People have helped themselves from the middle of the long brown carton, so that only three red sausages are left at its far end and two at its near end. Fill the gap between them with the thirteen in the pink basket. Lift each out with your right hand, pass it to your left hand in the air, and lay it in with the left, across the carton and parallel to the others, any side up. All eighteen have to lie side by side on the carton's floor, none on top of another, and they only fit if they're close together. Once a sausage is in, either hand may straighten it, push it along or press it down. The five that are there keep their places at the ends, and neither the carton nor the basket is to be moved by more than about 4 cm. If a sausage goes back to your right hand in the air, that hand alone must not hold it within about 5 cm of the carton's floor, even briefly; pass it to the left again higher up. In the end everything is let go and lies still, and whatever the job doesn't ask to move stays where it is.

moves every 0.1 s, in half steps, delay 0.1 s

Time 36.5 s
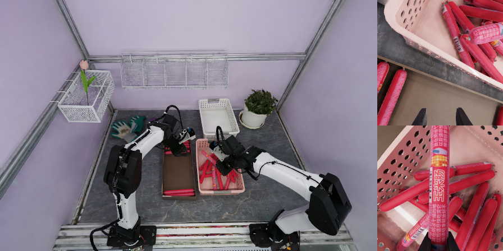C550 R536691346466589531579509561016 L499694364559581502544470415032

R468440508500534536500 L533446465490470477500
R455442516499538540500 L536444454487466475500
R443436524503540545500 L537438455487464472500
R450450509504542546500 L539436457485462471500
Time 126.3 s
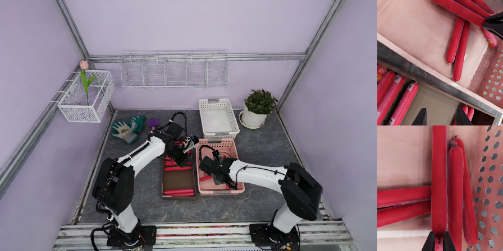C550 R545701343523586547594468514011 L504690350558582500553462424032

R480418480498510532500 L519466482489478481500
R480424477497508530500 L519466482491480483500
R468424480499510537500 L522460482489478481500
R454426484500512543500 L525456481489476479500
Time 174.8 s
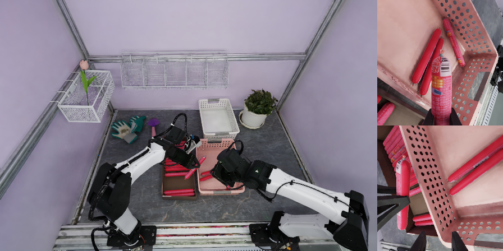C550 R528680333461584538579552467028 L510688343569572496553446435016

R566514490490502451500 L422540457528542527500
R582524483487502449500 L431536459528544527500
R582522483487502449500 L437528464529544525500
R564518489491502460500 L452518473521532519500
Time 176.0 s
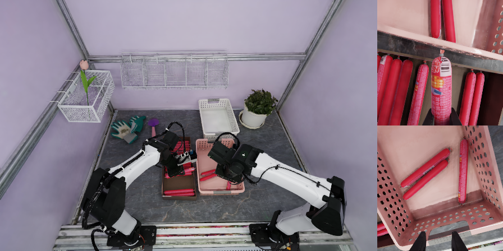C550 R541681331502597525593508465028 L494696339544590499522488403016

R537506498492502458500 L476508469518530522500
R531506496494502462500 L477506467514524518500
R531504493497502472500 L478506473507514513500
R529500492499502479500 L480506477503508510500
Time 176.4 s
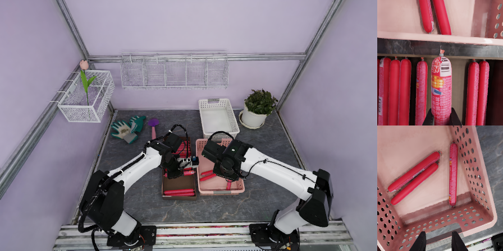C550 R541682332514597521594494465028 L494697337537593502509499400016

R529500492501502483500 L482504478498502506500
R526502492501502486500 L484504478
R523502493501502486500 L487502477
R522502494500502487500 L487502477
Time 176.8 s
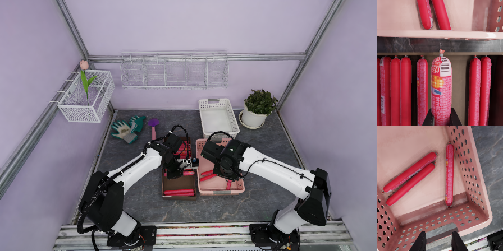C550 R542682331516596521594492466028 L493697337536593503507500400016

R519502495501504488500 L489502481
R515504497501504493500 L493502487
R510504497 L496502492
R505504496
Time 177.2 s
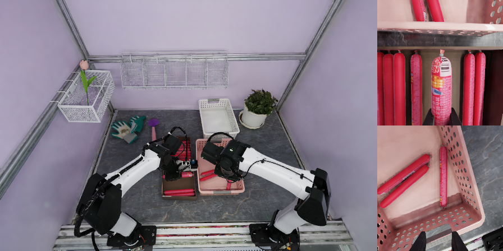C550 R544681331520595522593489464028 L491697335535594501507499400016

R502506497
R502506497
R501504498
hold
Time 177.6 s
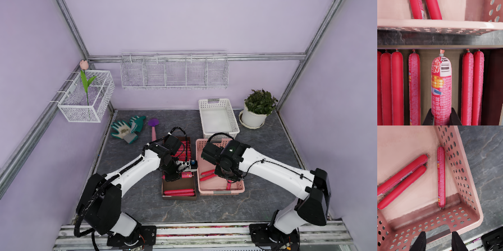C550 R545682331521595522592488464028 L491697335535594501507499400016

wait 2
R493518499494500501500 L504508511
R489534501490500500500 L507516523
R490562500480500500500 L508532532
R492580501473502502500 L509550540
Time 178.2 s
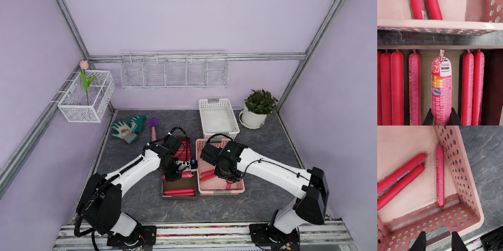C550 R545688330525595517592482465028 L492700336534594500507497400016

R490574500474502505500 L509546540
R491574505474502508500 L505552532
R489578507473500509500 L501558521
R492570507475498509500 L501558516
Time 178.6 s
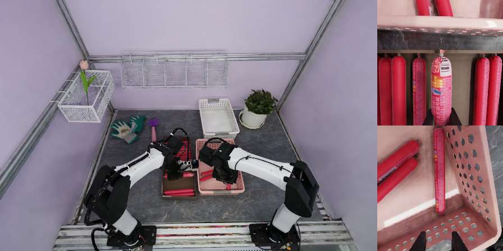C550 R546699331527596505591477465028 L492706338534594500508498400016

R498576503481498508500 L499550512
R502578501487498510500 L499540512505502496500
R502564501490498510500 L499530512505502496500
R502552501494498511500 L498522509
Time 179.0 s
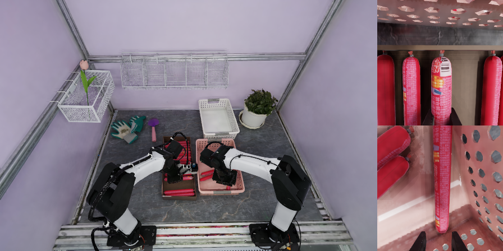C550 R549711330528596497590472467028 L492712337534594500507498400016

R500540500496498512500 L500514510
R500526497499498512500 L499510517
R498512499499500512500 L497510523
R494504501500500510500 L497508530
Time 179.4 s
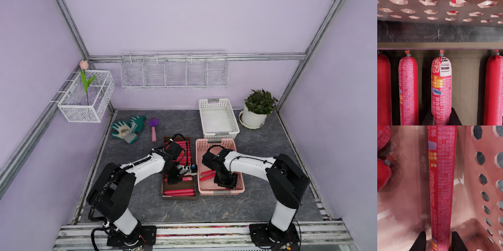C550 R550715329527596496591473467028 L491713337534594501507498400016

R494504501498500509500 L500508536
R494504501498500509500 L504504534
R494504501498500509500 L506500528
R494504501498500509500 L505500519
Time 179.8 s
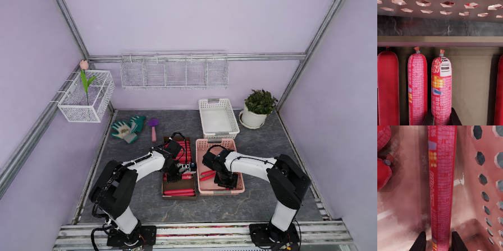C550 R550715329527596496591474467028 L491713340534594501507499400016

R494504501497500508500 L505502516
R494504501497500508482 L503504515500500497514
R494504501497500508482 L505504516500500497509
R494504501497500508490 L505502514500500497505
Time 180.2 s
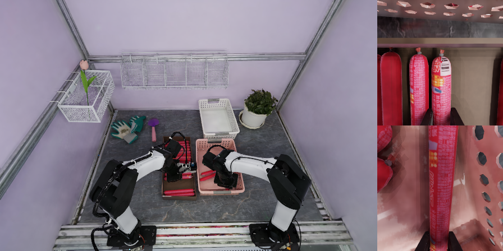C550 R550715330526596497591474467016 L491714341534594501507499400027

R494502501498500506495 L504500508
R494494501498500506495 L505490504
R493484502499500507495 L503482502
R489446501505502514505 L504462501498498496500
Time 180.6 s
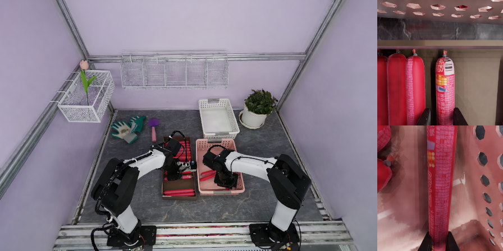C550 R550715330526597496591474467016 L492713342535594502507499400025

R484410501511502521500 L504446495494494495500
R482384501516502528500 L507442491487486490500
R480372502519504530500 L512442484484480485500
R484382501518504526500 L516448479479478484500
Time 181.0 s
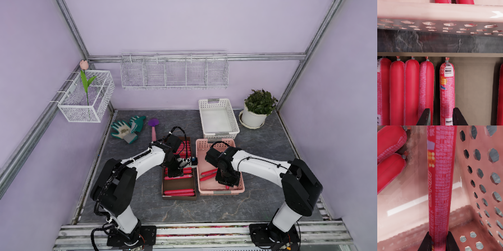C550 R548703330514599503593488465016 L493706344539592501510497401025

R470398499516504528500 L528444484473472479500
R452406503518506529500 L540434491470466477500
R429428513520508533500 L544430496470464474508
R410444518523508536500 L539436495467464474507
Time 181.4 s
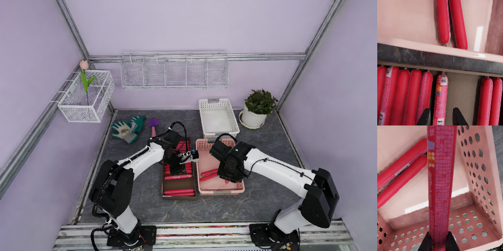C550 R543691331502599511593502463016 L499698345549587498522485404027

R418460520520508533500 L529454489469470481505
R410458531521508534500 L529452492468470480500
R402452541525508537500 L534446496468470480500
R405454540523506536500 L532448497471472482500
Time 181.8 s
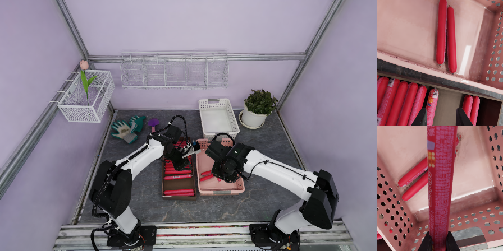C550 R533688333491598518591515462016 L504690346559581496533472410032

R417460534521506534500 L538442500472474483500
R431464530521506532500 L545438497469474484500
R433462527523506533500 L551430499471474482500
R447468519519506528500 L539450495475482486500
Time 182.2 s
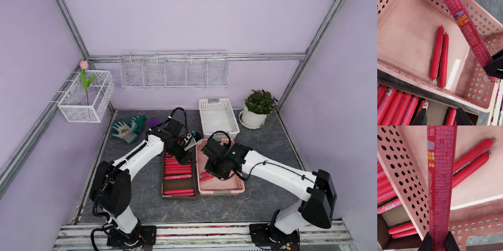C550 R525685337480595526588529462016 L510679349567574498541460418032

R459472511521506532500 L541462494471478485500
R467472507526508535500 L542472498468474483500
R471468505524506534500 L538478500473478486500
R461452515530506539500 L543476510475474480500
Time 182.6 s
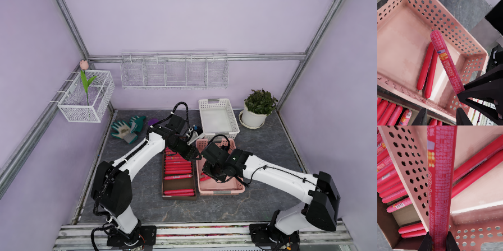C550 R523688335473591531585538462016 L514674349572569496546448428032

R454448523531508542500 L542476518476472479500
R458452521529508538500 L538482517480476480500
R462452519529508538500 L526500505479476478500
R465452519530508539500 L518516494478478480500
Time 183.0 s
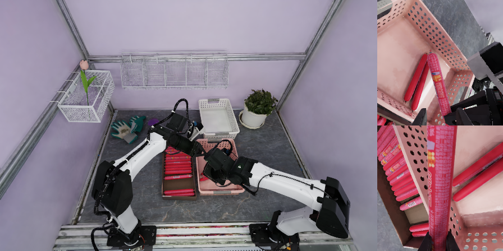C550 R520687336463584539578551464016 L519671352579562500549437439032

R469454517529508538500 L511520489478478480500
R471454515526506535500 L509498492488482480500
R472454513524506531500 L509480495498486480500
R476458512521506529500 L509478495501488483500
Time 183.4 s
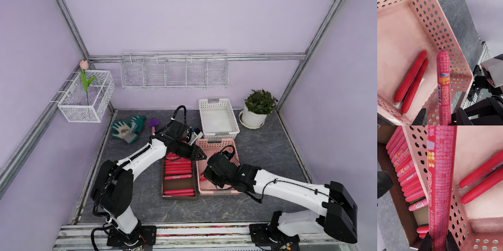C550 R519688335456577546572561467016 L519678350582557500550427453032

R478462508520504526500 L507486491500490487500
R480458510517504524500 L506488492500492490500
R480456512514504521500 L505486494503496492500
R479452514514504518500 L506482495505498494500
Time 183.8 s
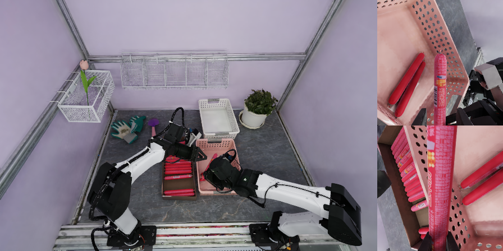C550 R519689335454574548570564469016 L519678350584555502550425457032

R480454512512504517500 L505482494505500494500
R483456512511504516500 L503484492504500495500
R483456509511502516500 L502486491505500496500
R485460509510502513500 L502488491
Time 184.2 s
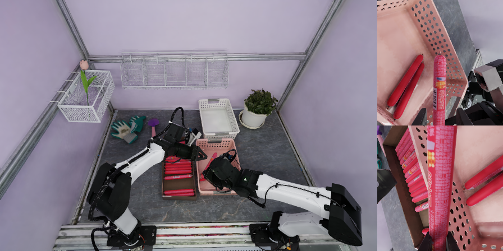C550 R518687336452572550568567469016 L519677350584553503549425456032

R487470507507502511500 L502492494
R491482505505502506500
R495490504 L502504501
R496494502 L499506502
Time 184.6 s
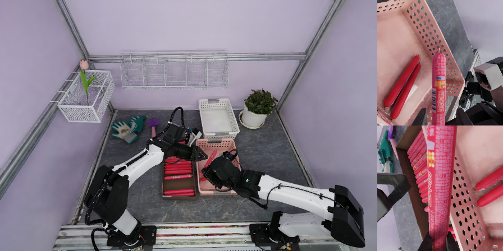C550 R517684336450568553565570471016 L520676349585552504548425455032

R499496502 L499506502
R497496500 L499506502
L499504502
L499504502
L499504502
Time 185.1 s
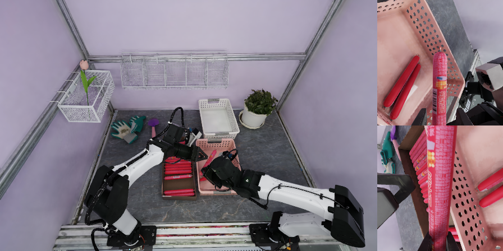C550 R516683337449568553564571471016 L520676349585552504548425455032

L499504502
L499504502
L499504502
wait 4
L514512498497504500500
L530522498496508502500
L542530498495512504500
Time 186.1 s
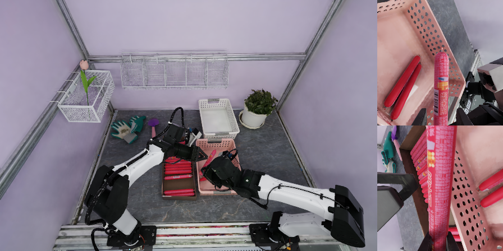C550 R516683337449567553564571471016 L521678349585553502549425455032

L550526501498514503500
L537506508503510500500
L521492509505504496500
L508488509505502496500
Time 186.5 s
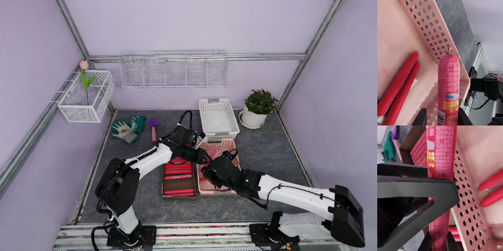C550 R516683337449567553564571471016 L526683348583555496548425455032

L505486509505500496500
L505488509
L505488509
L507488508504500498478
L505490506504500498478
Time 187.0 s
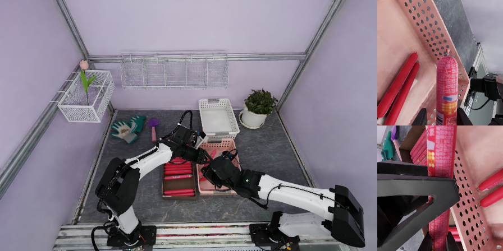C550 R516683337449568554564571471016 L527682348584555497547425454019

L504492505503500500487
L501498506502500501495
R500502500498498499514 L499500504502500501495
R500504497498498499512 L497504500500500500495
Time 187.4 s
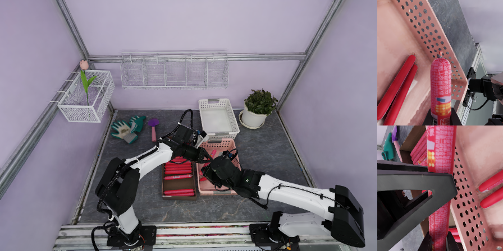C550 R516683337450567554564571471019 L527681348584555497547425453016

R502502494500492497508 L488514499503504502505
R505500491502486494500 L481522495506508505500
R511492483507470491500 L459532481513518513500
R516484477513460487500 L436540468517526521500
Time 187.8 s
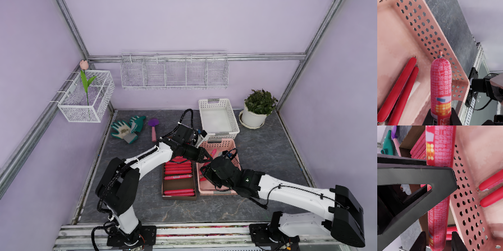C550 R516682335447568551568570477028 L525682349583556497546430445016

R521484473517454485500 L418542449518528526500
R527492472516454482500 L409536434519530528500
R525506474514460483500 L419524429516528522500
R534516479513456480500 L420524433517530524500
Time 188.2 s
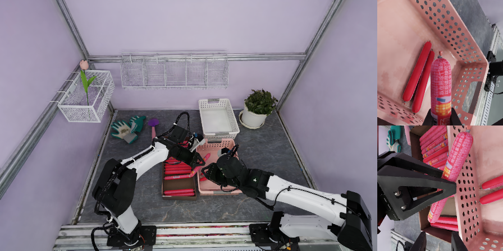C550 R518678333441567546573568495028 L516686345576565495546441434016

R542520482513452480500 L420532437519532525500
R556516500514446478500 L419542442521534529500
R559512513516442477500 L422544444521536532500
R554512512516438477500 L433538450522538530500
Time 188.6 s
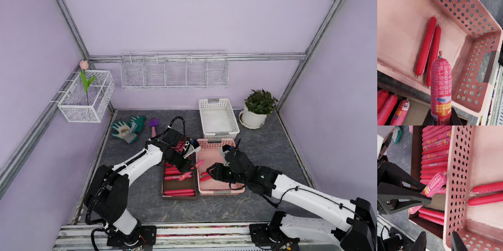C550 R527679336440570539579559515028 L505691339565576494540459418016

R542506505518434481500 L438534452522538530500
R531502499519430482500 L443532456522536530500
R529508495516430482500 L446528458522536530500
R529508495516432482500 L452524460522536530500
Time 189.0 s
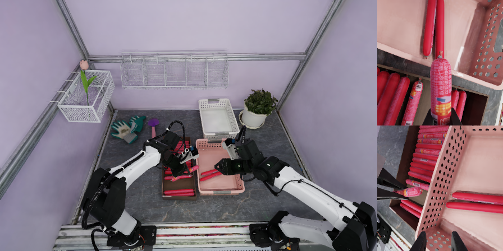C550 R533679339438573530578550538028 L499694338555583496532475409016

R531506496516432482500 L457524461521536532500
R530508498515434484500 L464520459521536532500
R527508498515434484500 L465520460521536532500
R526510495514434485500 L468516460516528528500
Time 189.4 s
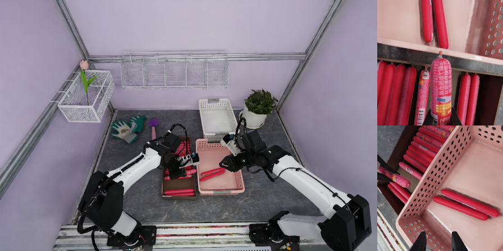C550 R538679343440577519569538562028 L496696336543590501517493402016

R526510495514434485500 L471514462512522524500
R526508495514436485500 L477512464502512517500
R525508497513436487500 L480512467496506512500
R524510496511438486500 L479512468494502508500
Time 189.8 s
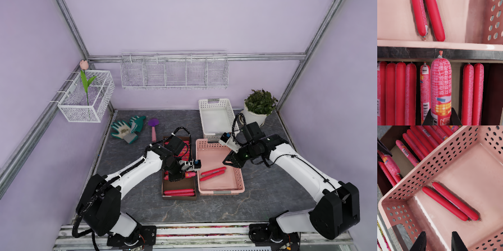C550 R542679346443582510551525582028 L495696335536593505508502400016

R524512496511438486500 L482510468492502507500
R522512494509440485500 L483510466491502505500
R525514497509442485500 L486506469492502504500
R526516500509442482500 L488506473492500504500
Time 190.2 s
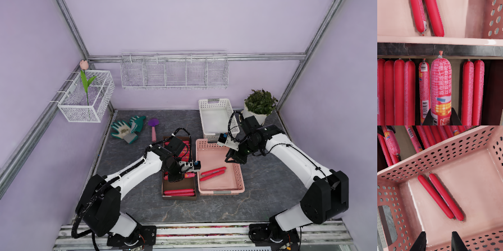C550 R544680348448585502527515595028 L494697333535594504508502400016

R527518501509444482500 L492504481493500502500
R523520503509444482500 L496502489
R520520500508446481500 L499502494
R518520494504460485500
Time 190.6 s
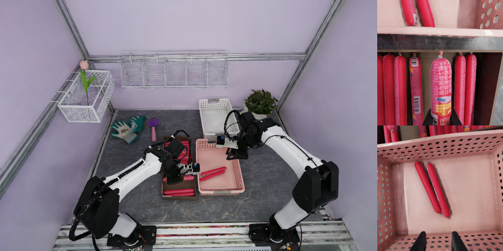C550 R546681353457590498500503600028 L493697331533594502507499400016

R516518492501462486500
R515518491501462486500
R509516495500464487500
R505518491500468487500
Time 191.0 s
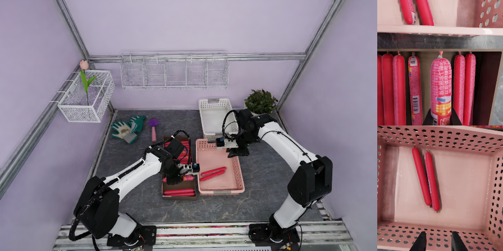C550 R547682355462592497486497599028 L493697331533594502507499400016

R501516488497472488500
R501514486495480491500
R505512484492488494500
R508514481488492496500
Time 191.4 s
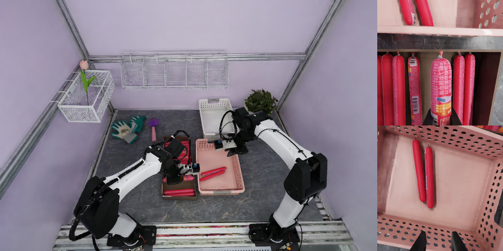C550 R547682356466594497476495597028 L493697331533594501507499400016

R506512479488496496500
R506512479487496497500
R506512479487498497500
R504510482488498499500
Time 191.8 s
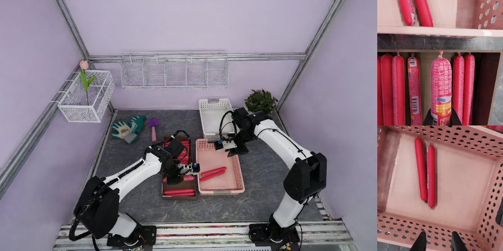C550 R547683355468594494474498597028 L493697331534594501508499400016

R503506487493498499500
R501504493
R499502494
R500502497
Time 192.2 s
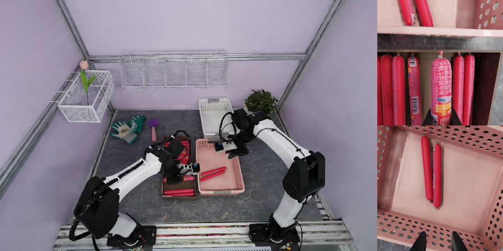C550 R548683354468594492473500596028 L493697331534594501508499400016

hold
R498508503 L501508511
R497514508500502500500 L506516522
R494528511500502497500 L503536535
R495542514501502496500 L501556544
R492560514501502493500 L497568536
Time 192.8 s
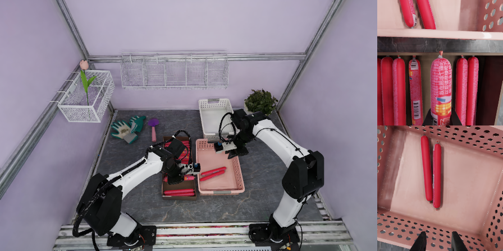C550 R547687354469594490473501596028 L494703334533594500508498400016

R490572513505502491500 L494576523
R490574513506502489500 L495566509
R495574514509502489500 L495552506504504498500
R495564516511504489500 L498528509505502496500
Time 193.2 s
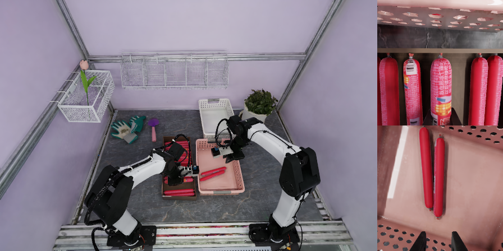C550 R546697354472595488472503596028 L493712334533595499507497400016

R498558516511504489500 L498516509
R498538516510504490500 L498508509
R499534514509504492500 L497506513
R500532513509504492500 L495504516
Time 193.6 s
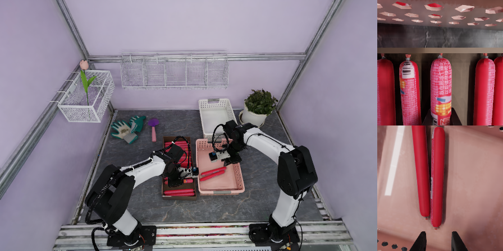C550 R545703354475596491471502596028 L493713334534594501507499400016

R501530508507504491500 L495506516
R499528507506504489500 L495506519
R499526507506504489500 L497504523
R501524506505504491500 L499500524
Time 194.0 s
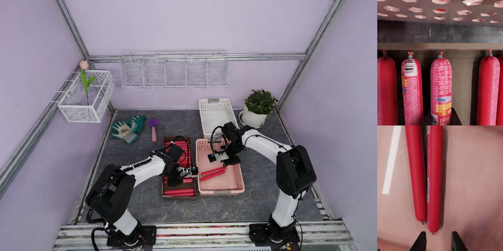C550 R545707354477597492471501596028 L492714335534594501507498400016

R502526504503504492500 L502498524
R500526503505506494500 L502498517
R500522503505504494500 L500500513
R500520503504504495500 L500500513
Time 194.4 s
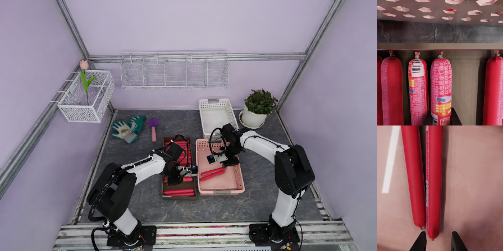C550 R545709353478597492472502596028 L492714336534594501507499400016

R502516504504504495500 L500500513
R502516504504504495500 L500500510
R503514502504504495500 L499500507
R502512504504504495500
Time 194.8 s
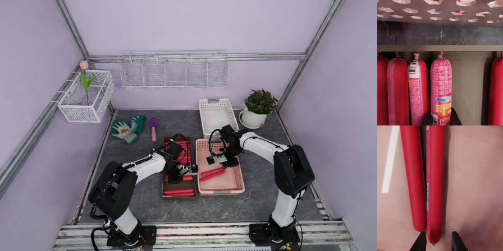C550 R545710353478597493472501596028 L492714338534594501507499400016

R502510504504504495500
R502508504504504495500
R503508502504504495500
R503506502
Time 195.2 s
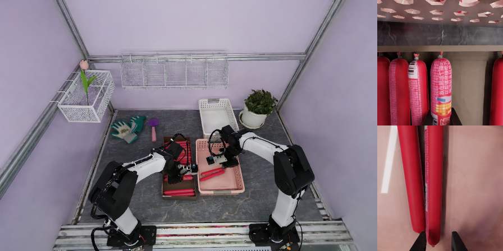C550 R545711354479598493473500596028 L492714338534594501507499400016

R502504504
R502500504
hold
hold
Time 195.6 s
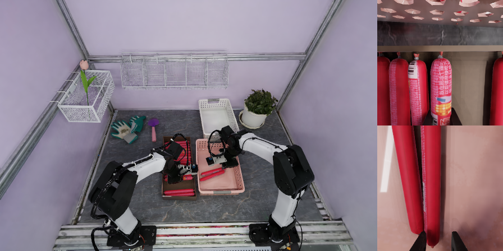C550 R545711354480598495474500596028 L492714338534594501507499400016

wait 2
L498500499
R500498500
R497502500496498499500 L500500497500500500514
R497506500 L501500498500500500509
R496512499494498498500 L501500498500500500505
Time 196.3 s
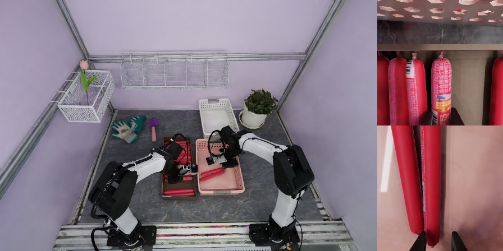C550 R545712354481598494474501596028 L492714338534594501507498400027

R493512502
R493506502 L500496500
R494500505 L500492500
R493498512 L500482500
